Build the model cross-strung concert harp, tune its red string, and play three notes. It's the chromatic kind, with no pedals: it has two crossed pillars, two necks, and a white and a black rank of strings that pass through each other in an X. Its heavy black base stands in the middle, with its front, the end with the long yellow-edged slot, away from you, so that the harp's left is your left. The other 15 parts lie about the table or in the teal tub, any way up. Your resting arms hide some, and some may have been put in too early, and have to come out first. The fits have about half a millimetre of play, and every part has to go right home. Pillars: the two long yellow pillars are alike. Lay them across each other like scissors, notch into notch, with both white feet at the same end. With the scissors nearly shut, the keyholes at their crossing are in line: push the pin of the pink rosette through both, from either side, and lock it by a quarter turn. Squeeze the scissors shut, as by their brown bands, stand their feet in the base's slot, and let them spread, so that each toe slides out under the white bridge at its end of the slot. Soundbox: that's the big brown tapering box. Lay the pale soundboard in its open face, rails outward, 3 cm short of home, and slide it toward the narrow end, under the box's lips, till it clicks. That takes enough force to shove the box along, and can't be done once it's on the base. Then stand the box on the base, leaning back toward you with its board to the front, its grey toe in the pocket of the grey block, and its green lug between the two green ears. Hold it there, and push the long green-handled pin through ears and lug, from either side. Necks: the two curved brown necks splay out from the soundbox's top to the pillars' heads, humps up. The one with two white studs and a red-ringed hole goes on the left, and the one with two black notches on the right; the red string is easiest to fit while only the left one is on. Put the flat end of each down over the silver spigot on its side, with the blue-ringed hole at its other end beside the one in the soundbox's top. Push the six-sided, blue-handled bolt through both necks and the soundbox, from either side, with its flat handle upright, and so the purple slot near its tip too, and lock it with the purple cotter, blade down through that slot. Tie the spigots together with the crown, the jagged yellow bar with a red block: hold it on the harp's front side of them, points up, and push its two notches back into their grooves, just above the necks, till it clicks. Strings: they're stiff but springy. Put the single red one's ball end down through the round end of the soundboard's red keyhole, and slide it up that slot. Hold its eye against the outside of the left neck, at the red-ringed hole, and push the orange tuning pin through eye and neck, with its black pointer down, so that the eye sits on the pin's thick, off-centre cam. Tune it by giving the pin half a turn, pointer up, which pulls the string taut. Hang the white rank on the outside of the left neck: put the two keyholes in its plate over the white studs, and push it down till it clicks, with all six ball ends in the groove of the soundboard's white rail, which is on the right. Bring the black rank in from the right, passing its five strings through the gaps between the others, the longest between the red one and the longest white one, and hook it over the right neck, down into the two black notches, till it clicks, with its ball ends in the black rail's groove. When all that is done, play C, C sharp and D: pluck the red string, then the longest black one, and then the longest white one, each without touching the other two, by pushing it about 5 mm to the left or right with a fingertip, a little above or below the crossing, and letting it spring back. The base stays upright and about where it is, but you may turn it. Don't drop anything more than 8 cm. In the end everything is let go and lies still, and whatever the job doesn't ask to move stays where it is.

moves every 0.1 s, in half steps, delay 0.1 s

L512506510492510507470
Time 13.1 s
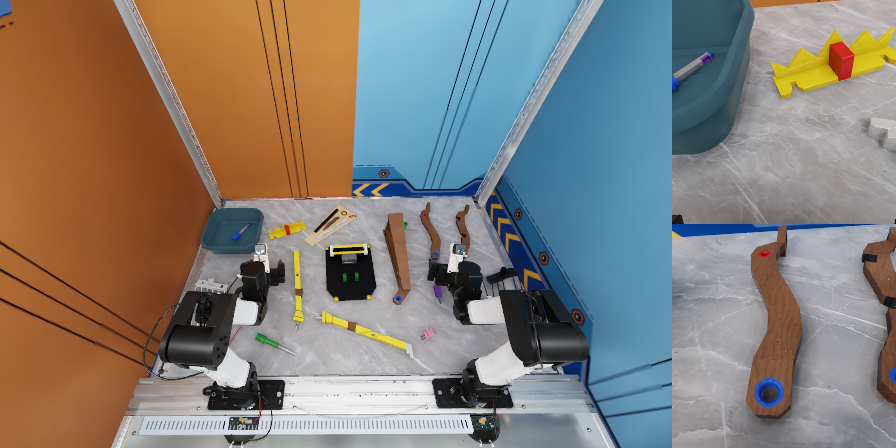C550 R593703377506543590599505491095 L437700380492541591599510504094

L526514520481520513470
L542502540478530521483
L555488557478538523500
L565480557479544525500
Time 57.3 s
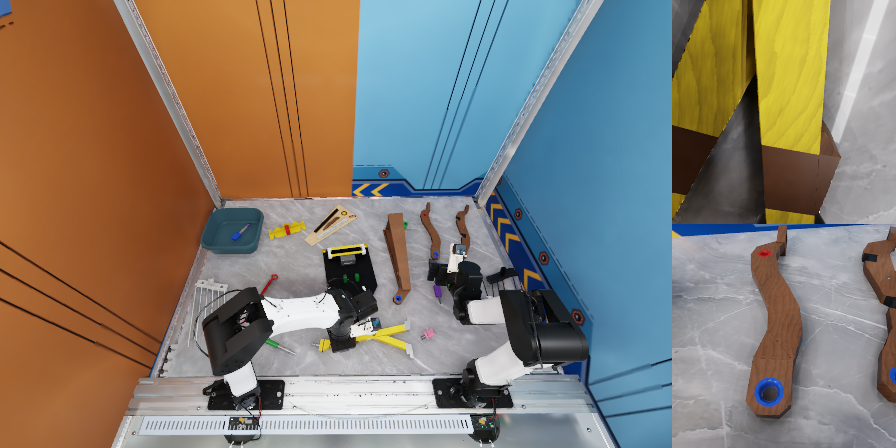C550 R593703377506543590600505491095 L503715317502600499518498402018

L497498510500514506490
L497498510500514506490
L497498510500512506490
L495498510499512504490
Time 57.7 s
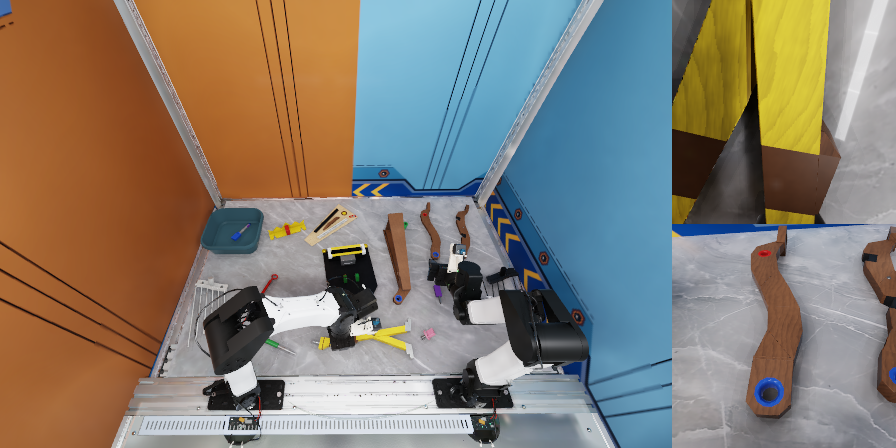C550 R593703377506543590600505491095 L503714318502600499514499401018

L495498510499512504490
L495498510499512504490
L496498508499510504490
L496498506499508504490
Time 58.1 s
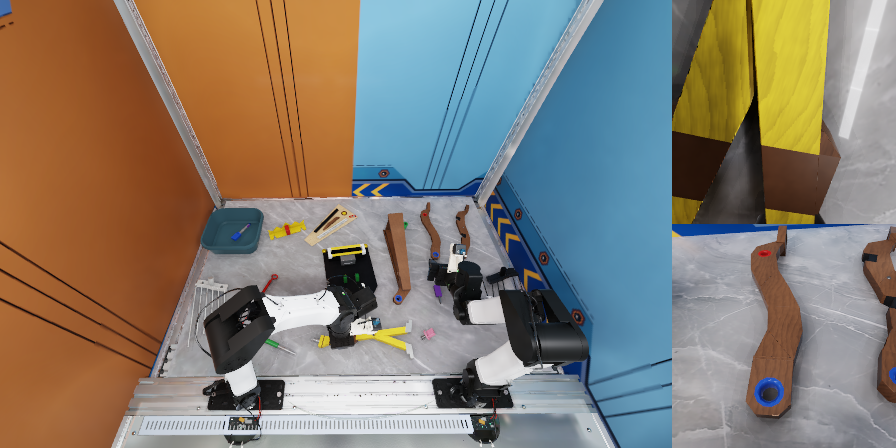C550 R593703377506543590600505491095 L503715318502600499511498401018

L496498506499506504490
L498498505499506504490
L498498505
hold
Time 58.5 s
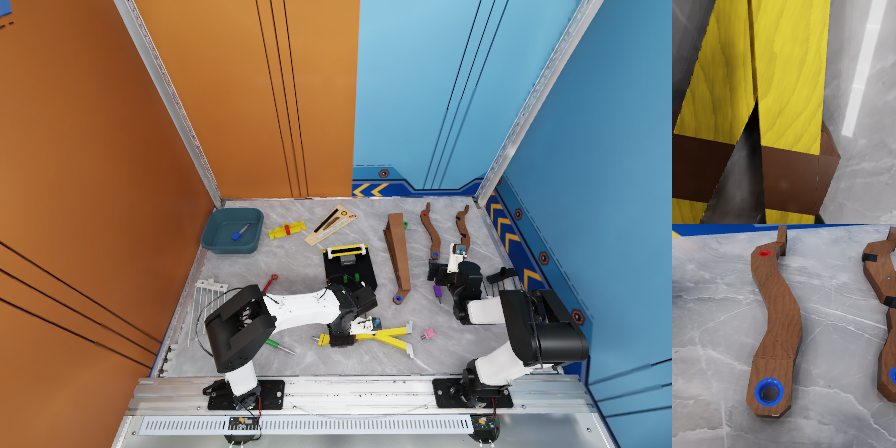C550 R593703377506543590600505491095 L503714319502600499508498400018

hold
L497498497
L497498497
L497498497
L495498498
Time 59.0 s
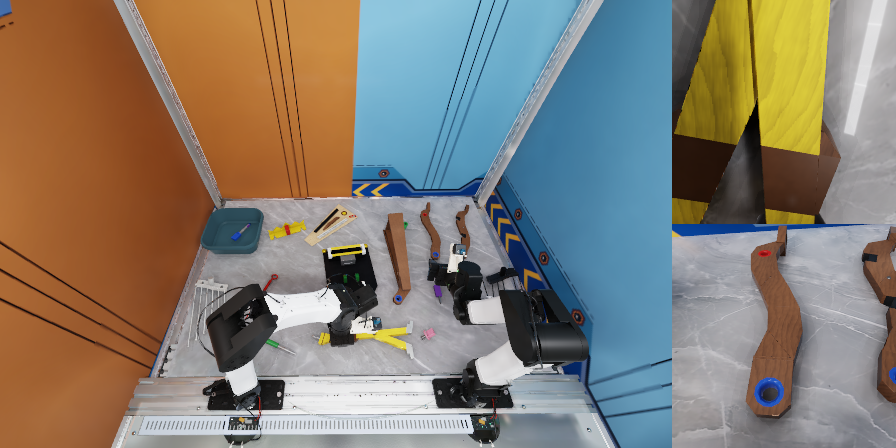C550 R593703377506543590600505491095 L503714320501600499507499400018

L495500498
L495500498
L497500497501498502514
L495500498501498502509
L496500499501498502507
L504500501
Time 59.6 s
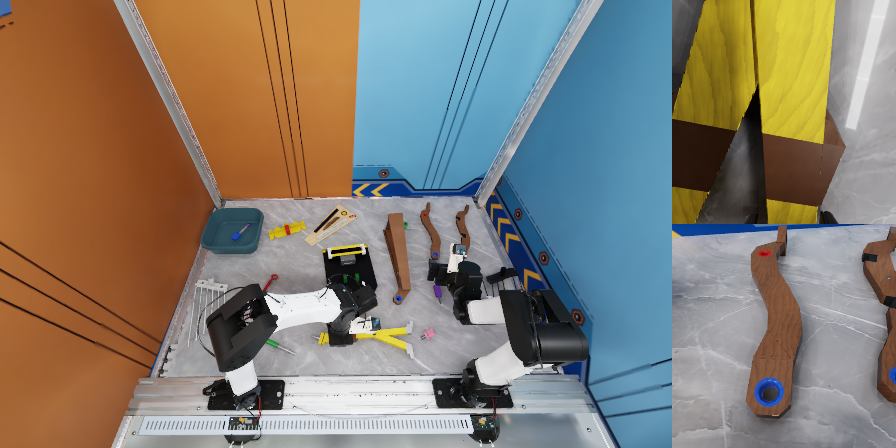C550 R593703377506543590600505491095 L501714320498600499508499400027

L509500501
L511500500
L509500501
L509500501
